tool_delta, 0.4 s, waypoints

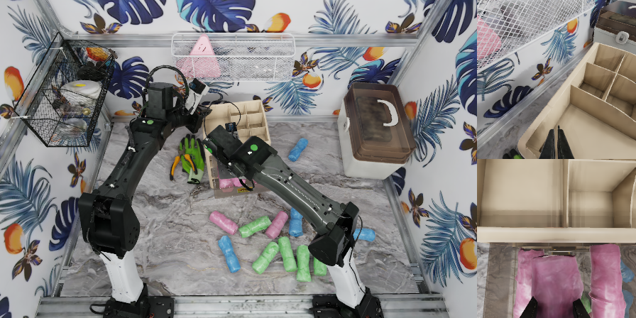R -3 701 450, -5 84 54, 99 -4 16, 27. L -93 648 617, 64 44 63, 69 4 -72, 5. Camera 944, 1 83 56, 100 -1 0

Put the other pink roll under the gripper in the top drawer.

R508500490501505502495 L474503506498491494501
